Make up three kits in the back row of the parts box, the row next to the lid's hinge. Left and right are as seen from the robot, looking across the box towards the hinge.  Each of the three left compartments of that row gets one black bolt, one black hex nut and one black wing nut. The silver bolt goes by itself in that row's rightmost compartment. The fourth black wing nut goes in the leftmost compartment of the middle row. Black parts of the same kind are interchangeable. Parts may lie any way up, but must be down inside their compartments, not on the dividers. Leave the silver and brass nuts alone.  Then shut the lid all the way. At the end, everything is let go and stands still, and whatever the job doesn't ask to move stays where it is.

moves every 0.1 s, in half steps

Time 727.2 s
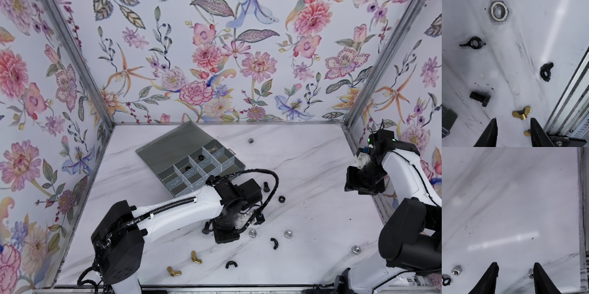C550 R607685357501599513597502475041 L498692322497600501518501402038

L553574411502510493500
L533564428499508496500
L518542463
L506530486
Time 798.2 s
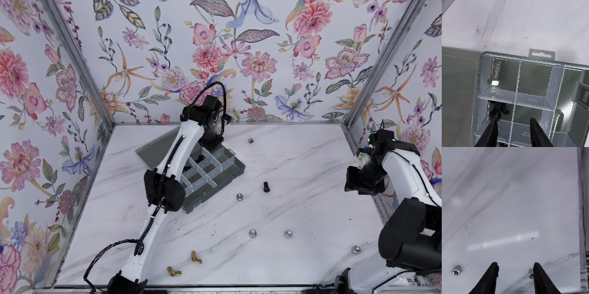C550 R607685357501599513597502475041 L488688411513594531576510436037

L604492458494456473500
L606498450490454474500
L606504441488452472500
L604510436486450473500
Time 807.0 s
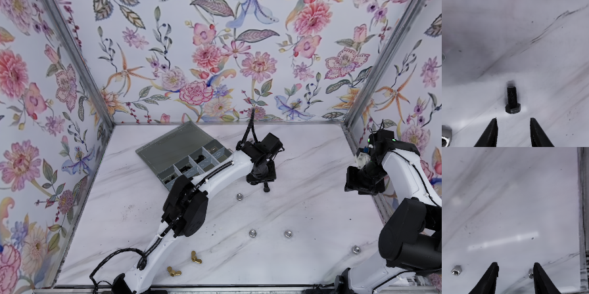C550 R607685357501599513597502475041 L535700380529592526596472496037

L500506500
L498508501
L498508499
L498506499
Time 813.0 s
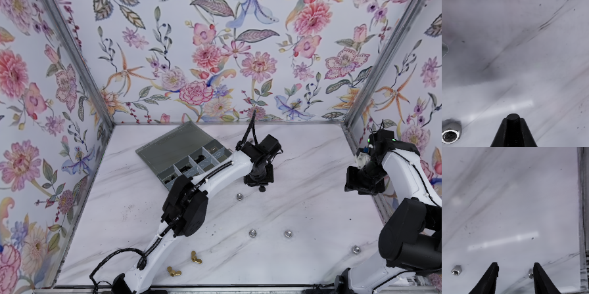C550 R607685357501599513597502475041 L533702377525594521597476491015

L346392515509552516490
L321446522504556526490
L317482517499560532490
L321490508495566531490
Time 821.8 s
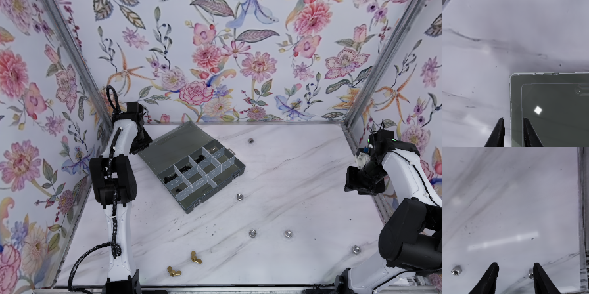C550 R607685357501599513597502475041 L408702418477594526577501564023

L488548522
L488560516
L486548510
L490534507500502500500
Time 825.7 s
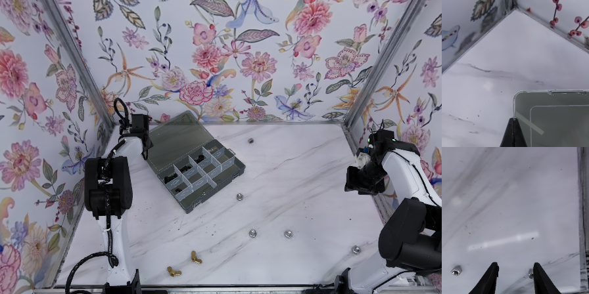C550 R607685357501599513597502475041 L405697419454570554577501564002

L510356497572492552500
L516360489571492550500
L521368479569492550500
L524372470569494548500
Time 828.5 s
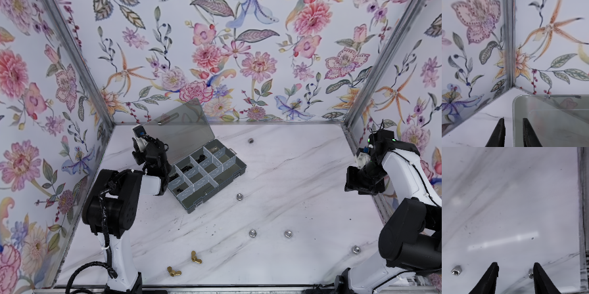C550 R607685357501599513597502475041 L416672408436503576576499564022

L498508499
L507512504498514492500
L516514510499530484500
L519514509500544473506
L516504506502550466506
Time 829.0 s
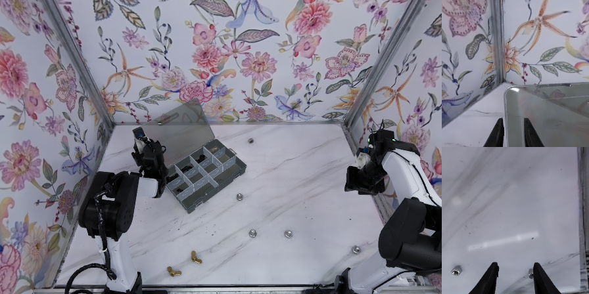C550 R607685357501599513597502475041 L417674409445507583583497555024

L516500504504552463507
L520502504501554462500
L523508508497556463505
L525510507495556464500
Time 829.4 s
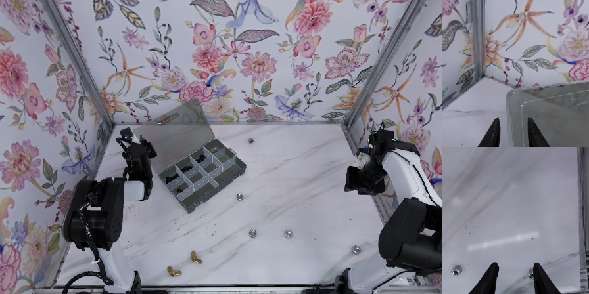C550 R607685357501599513597502475041 L416674409470514594593480532032

L525508505494558464505
L526508503492558467500
L526506503493558469505
L528500504493558471500
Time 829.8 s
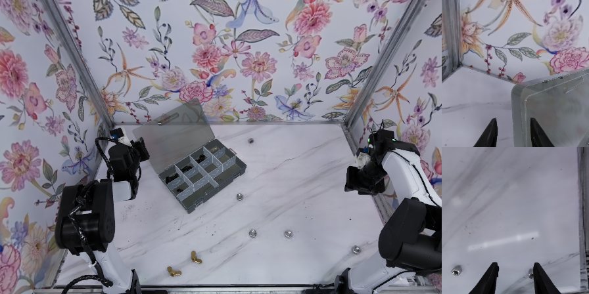C550 R607685357501599513597502475041 L416677409496521598594468511038

L530490510496558472505
L530484516496556474500
L530490518495556476500
L530508518491556478500
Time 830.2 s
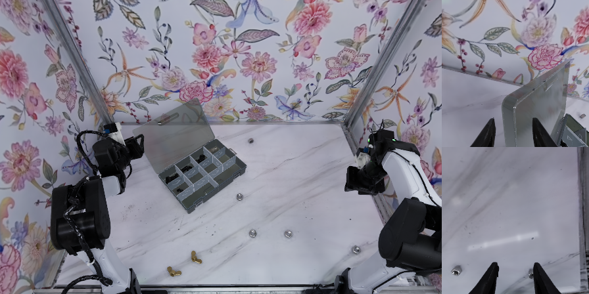C550 R607685357501599513597502475041 L417673411519520596591459491042

L532518516488556481500
L534518515489556483500
L536504510494554493500
L537494504500552506500
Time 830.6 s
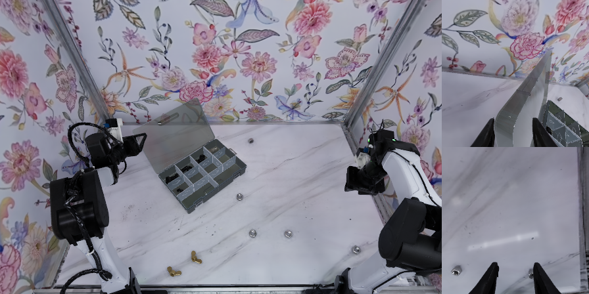C550 R607685357501599513597502475041 L420674414543521588582451471042

L552470472517546530500
L565452445533540548500
L582450413547538559500
L599440391556540567500
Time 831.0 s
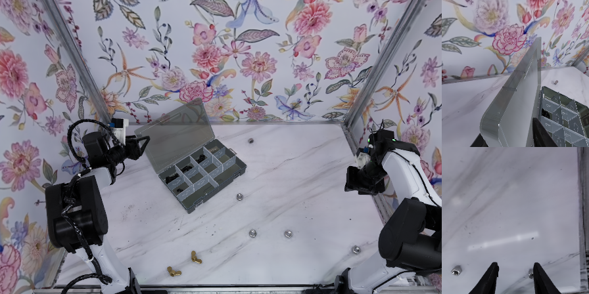C550 R607685357501599513597502475041 L426669406554522582584475451042

L608464380553546566500
L608492378545550566500
L597522379534554565500
L592544381523556564500
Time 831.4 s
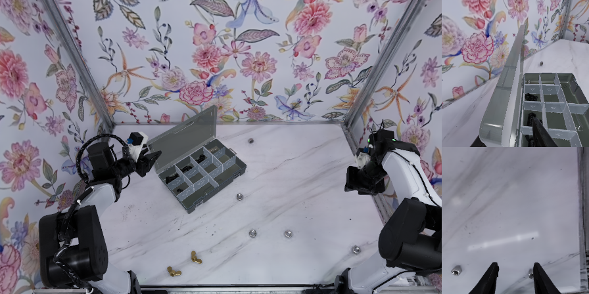C550 R607685357501599513597502475041 L439665390561523576575511435042

L577560387515556564500
L565570391507556565500
L551580399500554569500
L542586404496550572500
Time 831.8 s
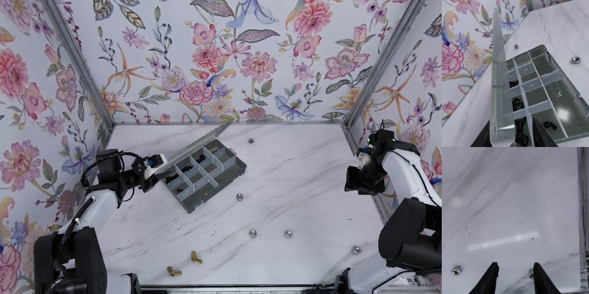C550 R607685357501599513597502475041 L449671376569538562548541422042

L526586421492542579505
L514580435494534585505
L506574457504522589500
L500572471513512592500
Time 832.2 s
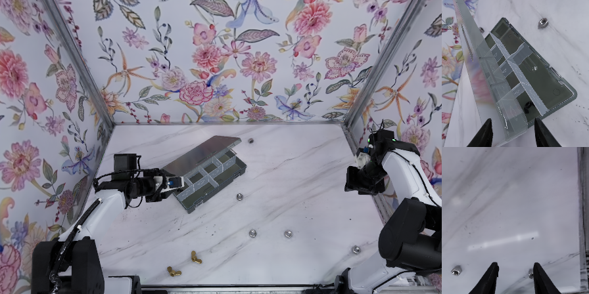C550 R607685357501599513597502475041 L456682366557565550508556418046

L503576480525504582500
L503588482532496572500
L500586487531494555500
L497570497531494541500
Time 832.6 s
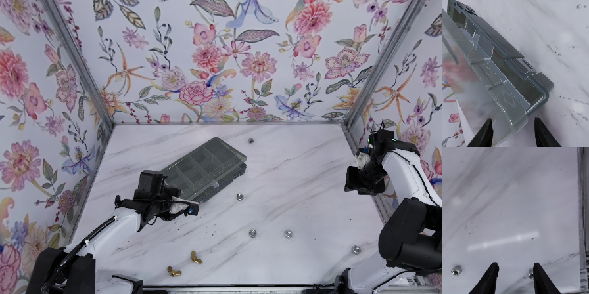C550 R607685357501599513597502475041 L460695359538575554483563424046

L495544510527494527500
L496530514524494518500
L498524509516496512500
L498530501507498510500
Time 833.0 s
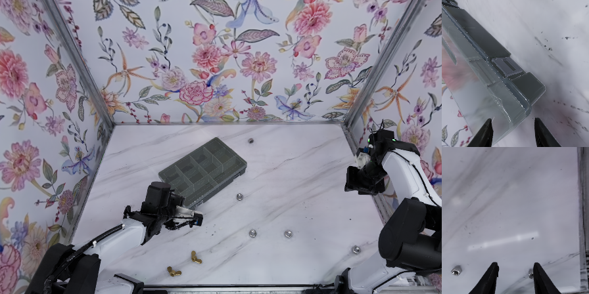C550 R607685357501599513597502475041 L460702358529573562475568431046

L498524501502498508500
L498516501
L498514501
L498514499
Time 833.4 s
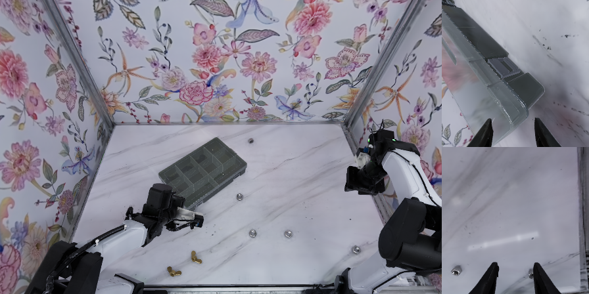C550 R607685357501599513597502475041 L460704358528572564473570433046

L498514499
L497514497
L499514496
L498512494494498502500
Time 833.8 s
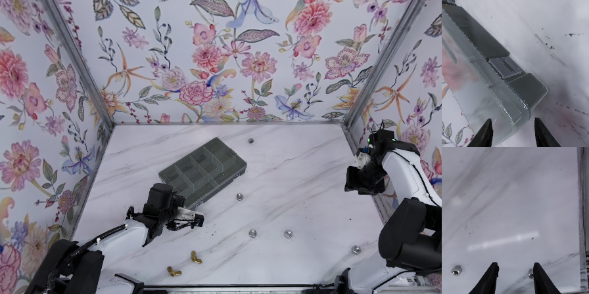C550 R607685357501599513597502475041 L460704359527571565473570434046

L498512492494498500500
L497512490494498500500
L497512490494498500500
L497512490494498500500
L497512490494498500500
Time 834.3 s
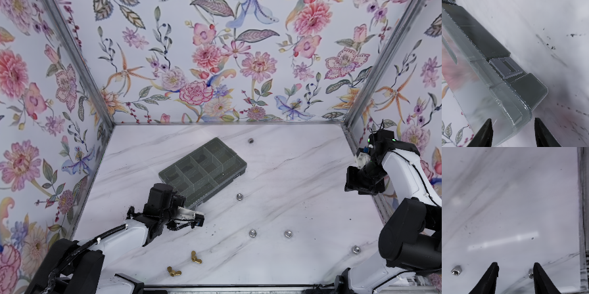C550 R607685357501599513597502475041 L461704359527571565474570434046

L488500468485498505500
L480488446475500507500
L473446431476500509500
L471406429483500507500
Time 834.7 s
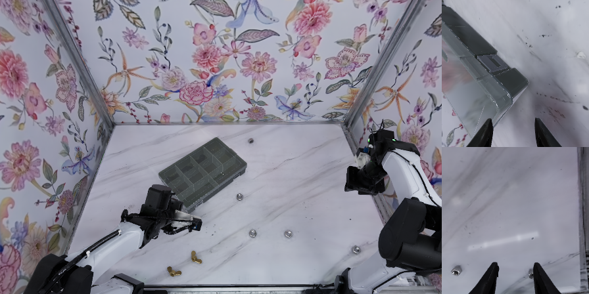C550 R607685357501599513597502475041 L458701351525578558472563427047

L482376461502500499500
L491364492519500494500
L497408503515500495500
L500442506511500497500
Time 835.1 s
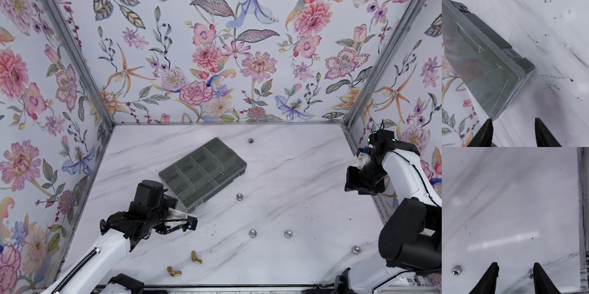C550 R607685357501599513597502475041 L457688347525577559473564428047

L500460508510502497500
L502458514513502496500
L506454519515502495500
L506452521517502495500
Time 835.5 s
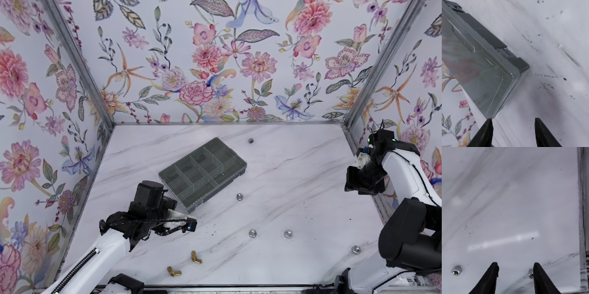C550 R607685357501599513597502475041 L456689346524578558472563427047

L506454521517502495500
L505464515513502496500
L505480511508502498500
L504490507
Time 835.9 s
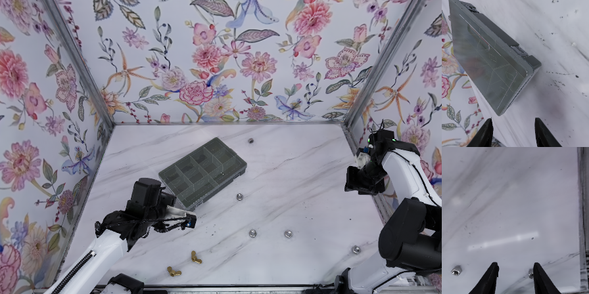C550 R607685357501599513597502475041 L456683348526574562473567431047

L504494505
L503498503
hold
hold
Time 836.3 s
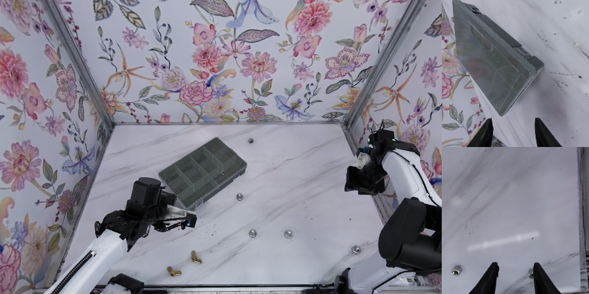C550 R607685357501599513597502475041 L457683349527573563473568432047

hold
hold
hold
hold
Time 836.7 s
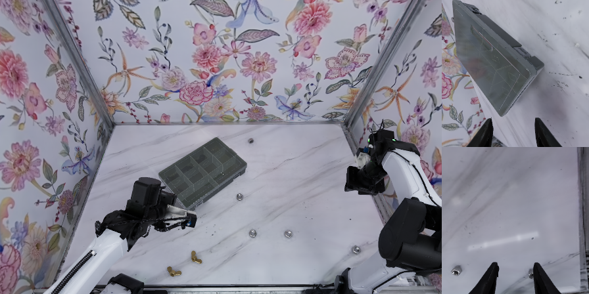C550 R607685357501599513597502475041 L457683349527573563473568432047

hold
hold
hold
hold
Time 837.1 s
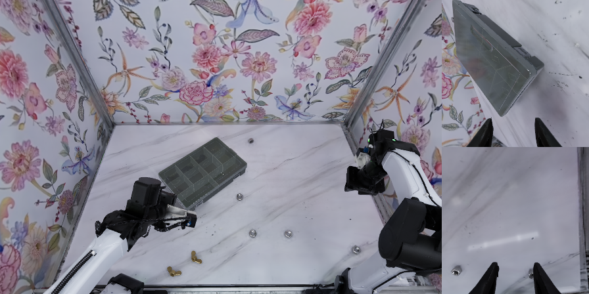C550 R607685357501599513597502475041 L457683349527573563473568432047

hold
hold
hold
hold
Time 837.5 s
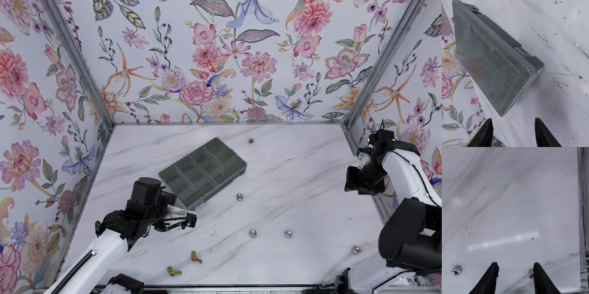C550 R607685357501599513597502475041 L457683349527573563473568432047

done
